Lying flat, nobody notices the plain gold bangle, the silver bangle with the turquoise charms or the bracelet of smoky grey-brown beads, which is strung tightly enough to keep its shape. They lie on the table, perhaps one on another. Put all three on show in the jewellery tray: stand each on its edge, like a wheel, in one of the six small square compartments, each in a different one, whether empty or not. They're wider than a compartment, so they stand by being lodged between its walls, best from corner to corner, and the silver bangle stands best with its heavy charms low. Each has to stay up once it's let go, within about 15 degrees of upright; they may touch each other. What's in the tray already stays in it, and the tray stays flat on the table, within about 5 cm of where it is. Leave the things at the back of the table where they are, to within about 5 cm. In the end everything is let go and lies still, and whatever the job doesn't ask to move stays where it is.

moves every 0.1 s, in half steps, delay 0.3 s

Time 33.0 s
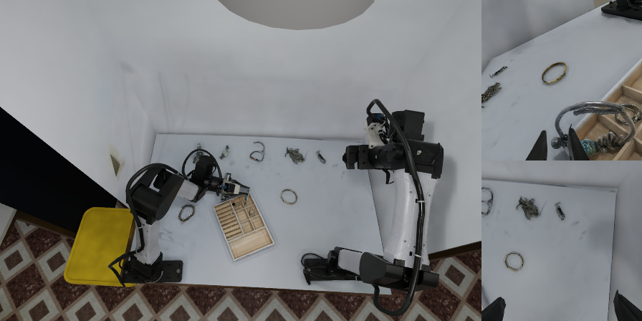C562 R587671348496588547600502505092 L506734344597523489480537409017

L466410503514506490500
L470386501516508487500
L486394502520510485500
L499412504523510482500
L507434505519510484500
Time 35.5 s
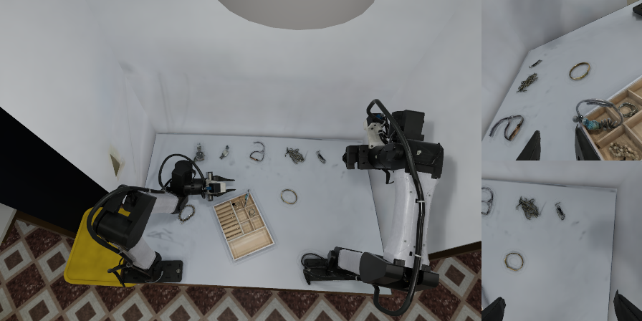C562 R587671348496588547600502505092 L493719344596523517506542409028

L465532512478432511500
L462530512478432511500
L459528513479432509500
L456530513479430509500
L452532513479430509500
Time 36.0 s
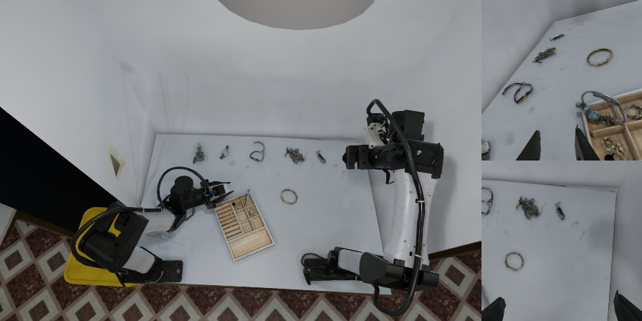C562 R587671348496588547600502505092 L490721343584531544534534412028

L449530510479430509500
L446528511480430511500
L448522512481430509500
L452510515485430504500
L458496522489430502500
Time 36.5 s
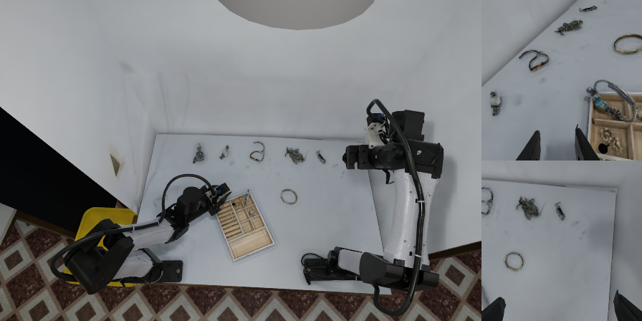C562 R587671348496588547600502505092 L486724342563544564559527424028

L459490520490430500500
L461490517490430498500
L462490515491432496500
L465492515491432496500
L465498512488434496500
